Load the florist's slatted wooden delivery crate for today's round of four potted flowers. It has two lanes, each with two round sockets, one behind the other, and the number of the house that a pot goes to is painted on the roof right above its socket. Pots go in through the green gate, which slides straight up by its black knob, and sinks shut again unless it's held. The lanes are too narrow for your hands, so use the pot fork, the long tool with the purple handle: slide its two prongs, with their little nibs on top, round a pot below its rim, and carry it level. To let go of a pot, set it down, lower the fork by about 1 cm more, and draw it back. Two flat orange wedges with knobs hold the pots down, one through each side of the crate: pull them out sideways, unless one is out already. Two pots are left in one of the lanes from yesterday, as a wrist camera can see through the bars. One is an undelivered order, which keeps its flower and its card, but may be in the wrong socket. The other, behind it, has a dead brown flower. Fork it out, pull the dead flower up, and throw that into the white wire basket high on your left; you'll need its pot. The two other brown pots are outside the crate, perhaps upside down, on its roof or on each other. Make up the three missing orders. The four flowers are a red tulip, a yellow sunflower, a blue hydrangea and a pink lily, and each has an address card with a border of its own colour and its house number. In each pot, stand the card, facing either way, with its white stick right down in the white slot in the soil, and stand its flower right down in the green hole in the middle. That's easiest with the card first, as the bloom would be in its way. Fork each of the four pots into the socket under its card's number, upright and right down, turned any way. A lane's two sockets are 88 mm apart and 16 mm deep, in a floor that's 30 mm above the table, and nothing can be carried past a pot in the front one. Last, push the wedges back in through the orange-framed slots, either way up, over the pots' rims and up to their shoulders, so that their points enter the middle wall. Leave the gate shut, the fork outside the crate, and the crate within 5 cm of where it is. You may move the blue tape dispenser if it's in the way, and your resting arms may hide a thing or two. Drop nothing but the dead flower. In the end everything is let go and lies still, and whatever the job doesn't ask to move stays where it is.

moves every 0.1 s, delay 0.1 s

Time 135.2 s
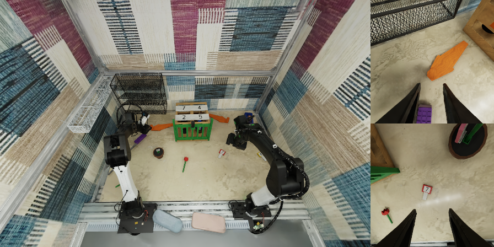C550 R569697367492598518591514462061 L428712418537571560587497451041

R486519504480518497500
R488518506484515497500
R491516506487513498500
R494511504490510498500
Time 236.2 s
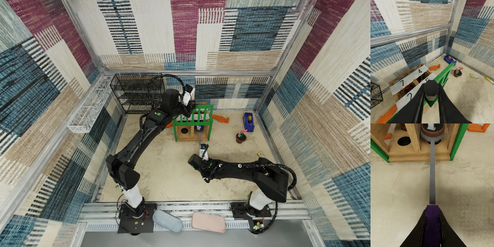C550 R522711353498571570600503500021 L511630394565536567572498431022

R498484503503501504490
R498484503503501504490
R498486503503501504490
R498490503503501503490
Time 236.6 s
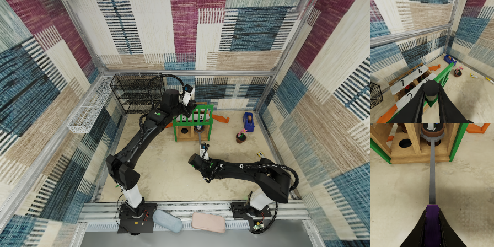C550 R522709353496570571600505500021 L511630394565536567572498431022

R498494502
R498496502
R498497502
R499497503
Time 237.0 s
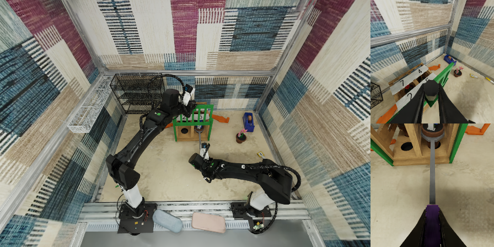C550 R522708353496570571600506500021 L511630394565536567572498431022

R499497503
R499497503
R498497502
R498498502
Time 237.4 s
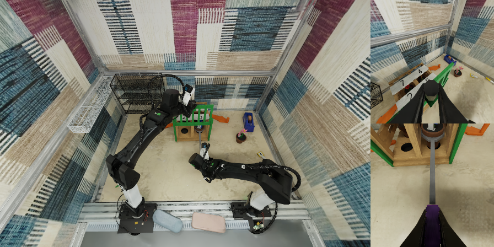C550 R522708353496569572600506499021 L511630394565536567572498431022

R499498501
hold
hold
hold
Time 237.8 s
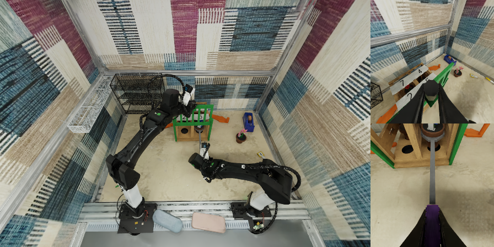C550 R522707354496569573600507499021 L511630394565536567572498431022

hold
R501500496
R502499493499500499490
R503498491
R503497489
R503498491
R504499494
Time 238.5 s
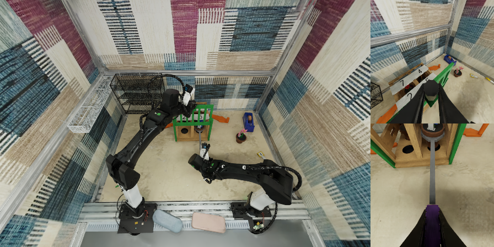C550 R522706352496569573600508499021 L511630394565536567572498431022

R504500496
R504500497
R504500497
R503500497
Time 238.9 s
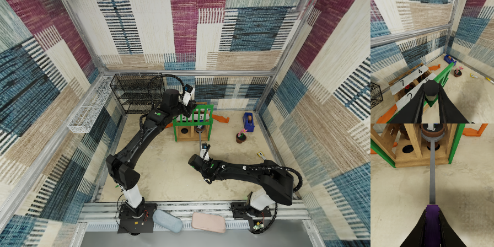C550 R522706352496569572600507498021 L511630394565536567572498431022

R503500497
R502500498
R504499491499500498490
R507499485498501497490
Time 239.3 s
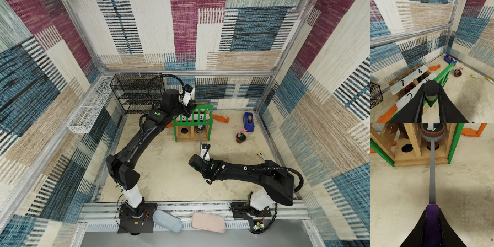C550 R523706351497569572600506499021 L511630394565536567572498431022

R506498481498501497490
R506499482499501497490
R506500484499502497490
R506501485499502497490
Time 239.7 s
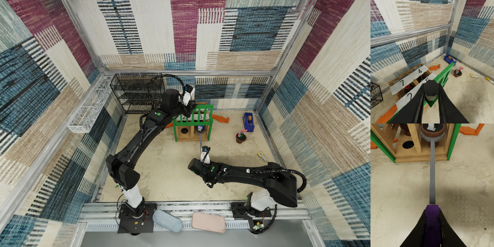C550 R523705345497570571600504499021 L511630394565536567572498431022

R506500486499502497490
R506500486
R506499486
R507499486
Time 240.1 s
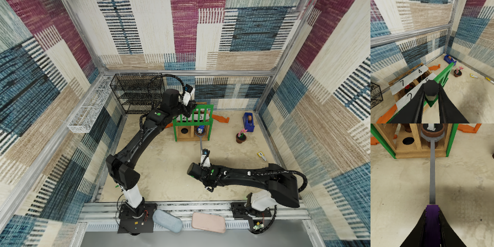C550 R523704340498571571600503499021 L511630394565536567572498431022

R506499487500501498490
R506498488
R505498488
R504498488
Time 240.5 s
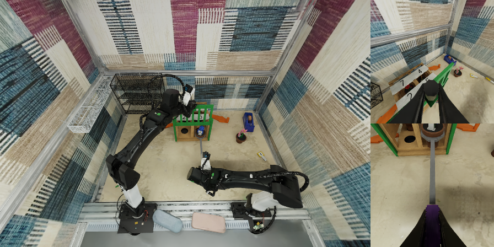C550 R523703335497571570600504500021 L511630394565536567572498431022

R505499488500501497490
R507501488500501496490
R509502488500501495490
R509501488500501495490
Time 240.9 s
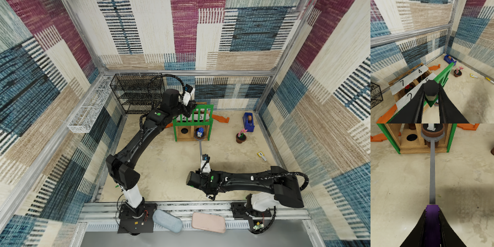C550 R522703331497571570600504501021 L511630394565536567572498431022

R515504487499502494490
R521508486499502492490
R518506485500503494490
R513503484500502496490
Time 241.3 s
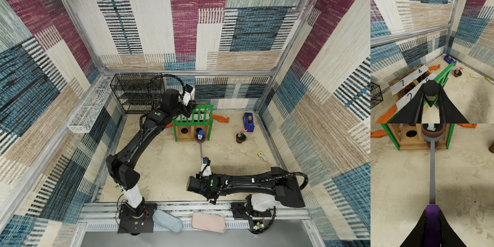C550 R523703326497572569600503501021 L511630394565536567572498431022

R502506481501501497490
R492508479501499497490
R479510488501500495490
R471513499501501492490
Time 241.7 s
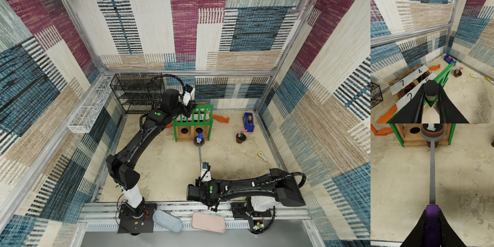C550 R518702319493572569600506504021 L511630394565536567572498431022

R477513506501502490490
R480511508501502491490
R485510509501502491490
R486510509501502492490
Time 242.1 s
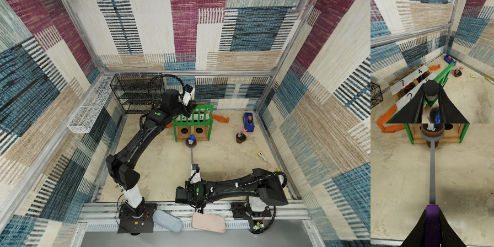C550 R506703320495573569600505503021 L511630394565536567572498431022

R490512508501501491490
R497512506501501491490
R500513506501501491490
R501513506501501491490
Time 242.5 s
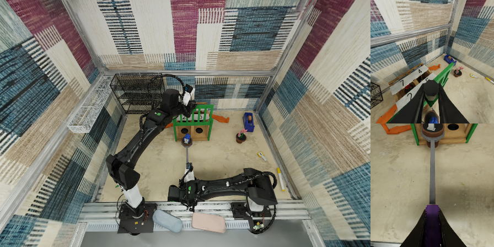C550 R500703321494572569600506502021 L511630394565536567572498431022

R502513506501500491490
R502513506501500491490
R502512505501500491490
R501512505501501492490
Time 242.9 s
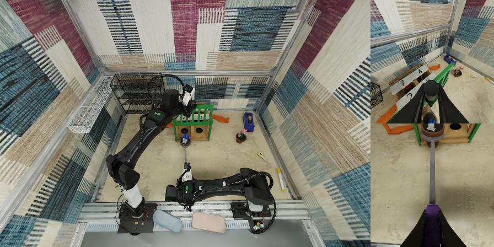C550 R497704321494572569600506502021 L511630394565536567572498431022

R503513505501501492490
R507513505501500491490
R509513505501500491490
R510513505501500491490
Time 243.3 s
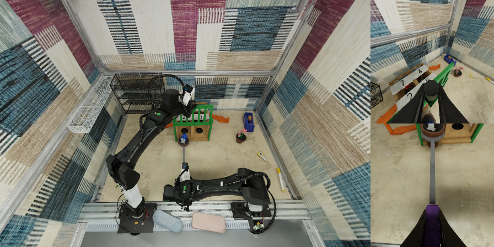C550 R495704321494572569600507502021 L511630394565536567572498431022

R510513505501500491490
R510513505501500491490
R510513504501500491490
R509511504501500492490
R507507502501500494490
R505503501501500496490
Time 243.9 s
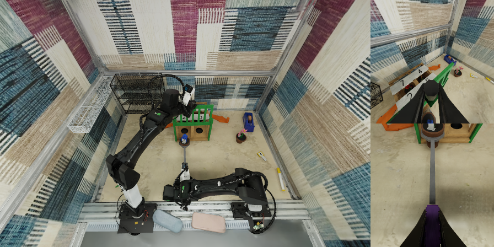C550 R497707322498572569600501501021 L511630394565536567572498431022

R504501501
R502501500
hold
hold
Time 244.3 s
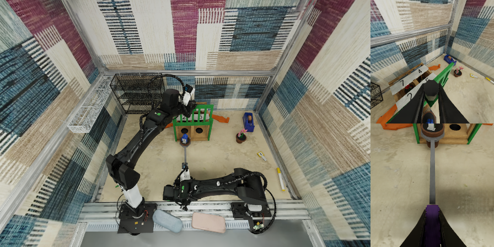C550 R497707323499572570600499502021 L511630394565536567572498431022

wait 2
R498500502500501502490
R496499505500501504490
R494498508500501504490
R493497510501502505490
R494496511501501505490
R493495511501501505490
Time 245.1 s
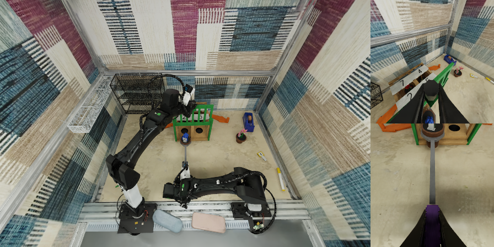C550 R497707325500572570600501500021 L511630394565536567572498431022

R494495509501500504490
R495496505501500503490
R495496502500500503490
R495496501500500503490
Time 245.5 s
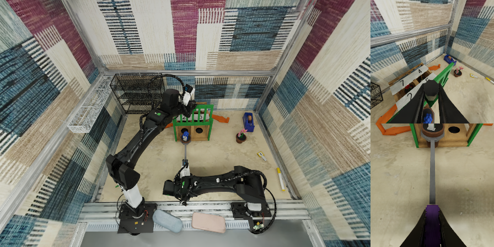C550 R497706327499571570600502499021 L511630394565536567572498431022

R495496501500500503490
R495496500500500503490
R495496501500500503490
R496497500
R495497506500499502490
R494497512500498502490
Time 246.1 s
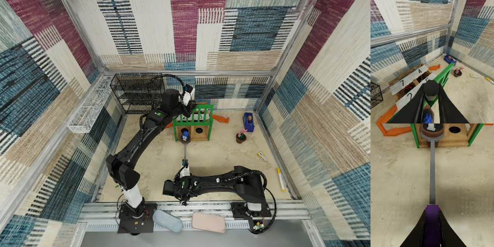C550 R496706328498571570600503499021 L511630394565536567572498431022

R495497515
R496498515
R497499513499498500490
R498500511
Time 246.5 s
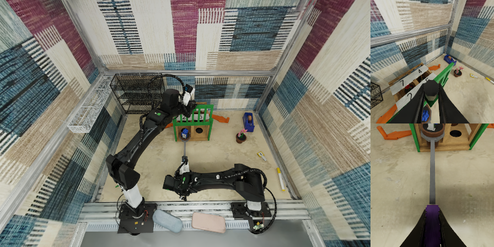C550 R496706333498570571600503499021 L511630394565536567572498431022

R499502511
R499503511498498500490
R499505511497498500490
R500506510497497500490
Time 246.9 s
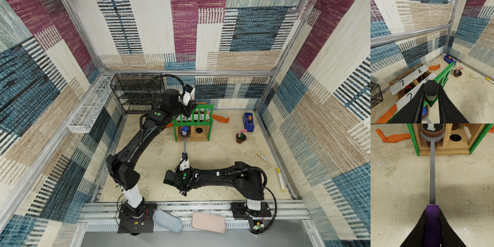C550 R496705338499569572600502499021 L511630394565536567572498431022

R499507510497497501490
R498508509497497501490
R499508509497497501490
R498508510497497502490
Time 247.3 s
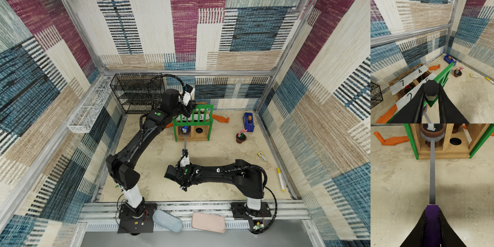C550 R497705343499569572600502500021 L511630394565536567572498431022

R498509510496497502490
R498509511496497502490
R496508510497497502490
R496508508497497503490
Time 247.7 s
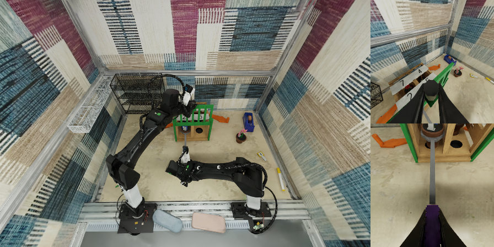C550 R497705348498569572600502500021 L511630394565536567572498431022

R495508506497497503490
R494509503497497503490
R496508503497497502490
R497507503497498502490
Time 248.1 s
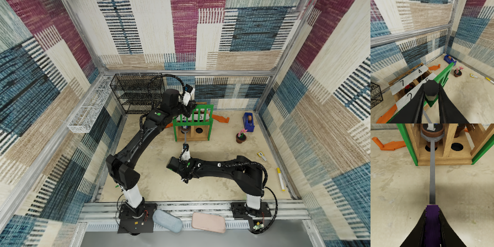C550 R497705351497569572600503501021 L511630394565536567572498431022

R498506504498499502490
R498506503498499503490
R497506500498499503490
R496506500498499503490
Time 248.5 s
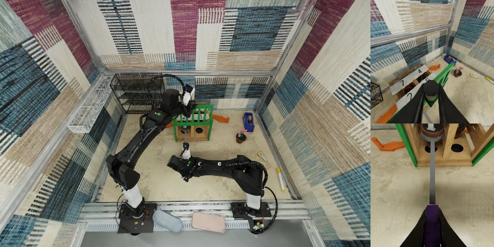C550 R498705353498569572600503501021 L511630394565536567572498431022

R496506498498499503490
R497506498498499503490
R496506498498499503490
R497506498498499502490
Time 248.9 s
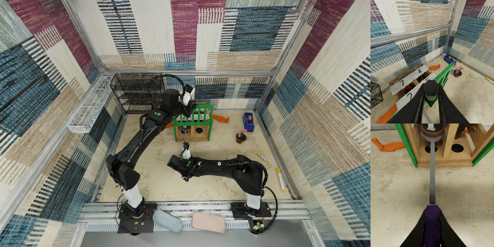C550 R498706353497569572600504501021 L511630394565536567572498431022

R497504498498499502490
R498504498
R499503498
hold
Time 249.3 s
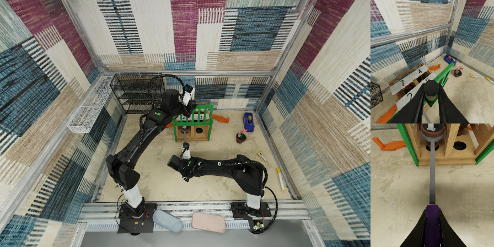C550 R497707353495570571600505502021 L511630394565536567572498431022

hold
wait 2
R501505500499500498490
R501509499499500497490
R501509499499500497490
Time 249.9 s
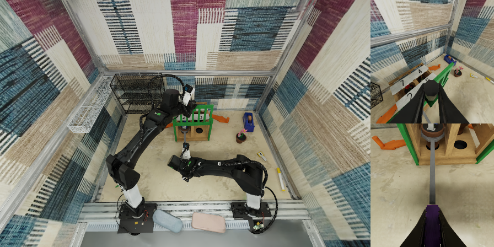C550 R497707353495570571600505502021 L511630394565536567572498431022

R502509499499500497490
R502508499499500497490
R501506500
R502508499499500497490
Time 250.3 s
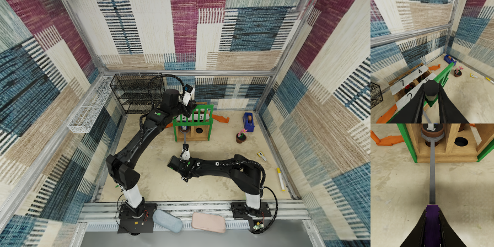C550 R497710352497571570600503502021 L511630394565536567572498431022

R502509499499500497490
R502507499
R502507499
R502508499499500497490
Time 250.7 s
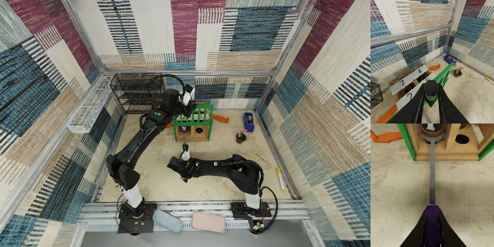C550 R497711352498571570600502502021 L511630394565536567572498431022

R503507499499500497490
R503507499499500497490
R503505499
R503504499
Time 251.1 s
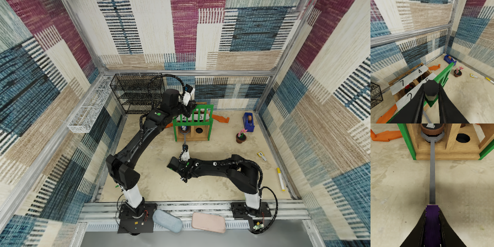C550 R497712352498572570600501502021 L511630394565536567572498431022

R503504499
R503504499
R503504499
R503503499
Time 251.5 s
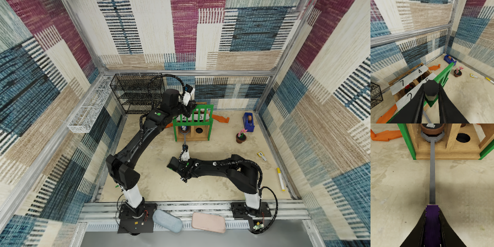C550 R497713352498572570600501502021 L511630394565536567572498431022

R503501499
R503501499
R502500499
hold
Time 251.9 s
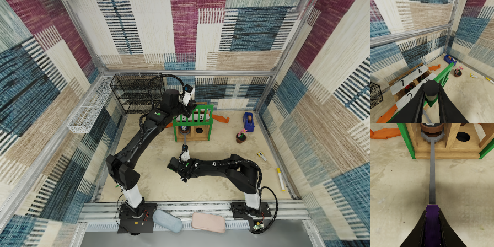C550 R497713352499572569600500502021 L511630394565536567572498431022

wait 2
R503504491499500498490
R504509482
R502507477
R500504474500502499490
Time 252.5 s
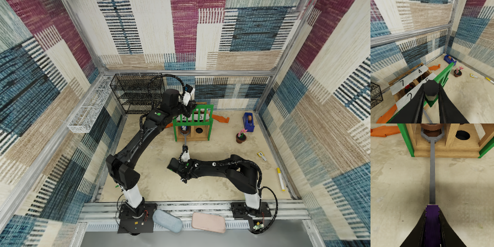C550 R498715349500573569600497502021 L511630394565536567572498431022

R498498476501503501490
R498497477501503502490
R500496476501503502490
R501495475501503502490
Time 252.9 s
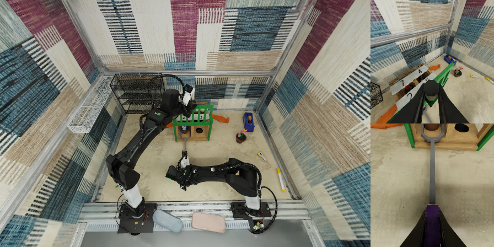C550 R498715341501572569600497501021 L511630394565536567572498431022

R502493471501503502490
R503491468501502502490
R506491465501501501490
R510491465501501500490
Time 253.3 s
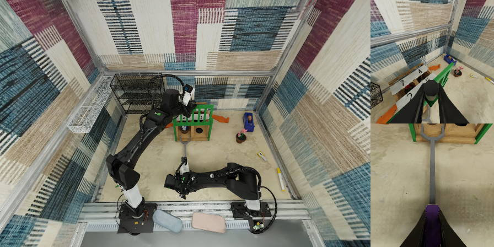C550 R497715331501572569600497502021 L511630394565536567572498431022

R521483470500501499490
R531475476
R545462483501503501490
R554456486501503503490
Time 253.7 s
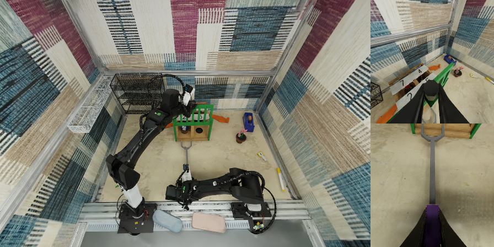C550 R503712323502573569600495502021 L511630394565536567572498431022

R555461489501502506490
R552469492501500509490
R540494498501500506490
R528511502501500503490
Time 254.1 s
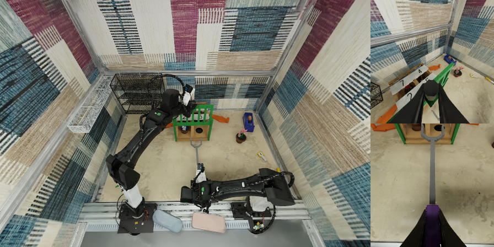C550 R521702319497573569600502502021 L511630394565536567572498431022

R516521504
R509519505
R504513505501500503490
R499509506
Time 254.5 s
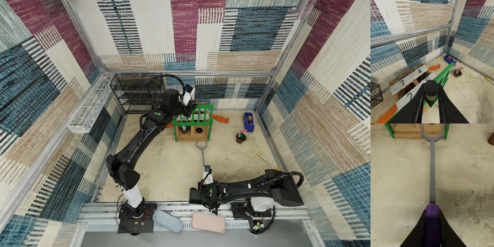C550 R527710320500573569600499501021 L511630394565536567572498431022

R497506505501500502490
R497506505
R498507504
R500509504
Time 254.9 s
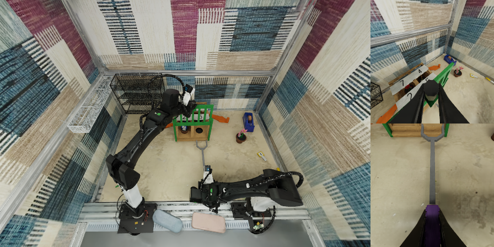C550 R526712321499572569600501501021 L511630394565536567572498431022

R500509505501500499490
R500508505
R499505503
R500502502
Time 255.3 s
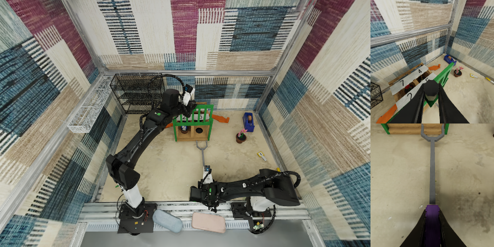C550 R526715322500572569600500501021 L511630394565536567572498431022

hold
hold
hold
hold
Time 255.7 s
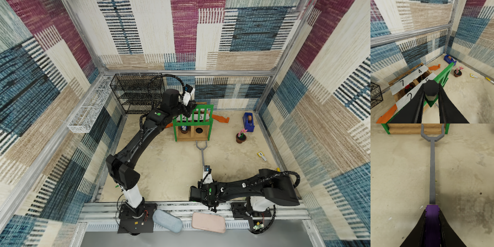C550 R526715322499572569600500501021 L511630394565536567572498431022

hold
hold
hold
hold
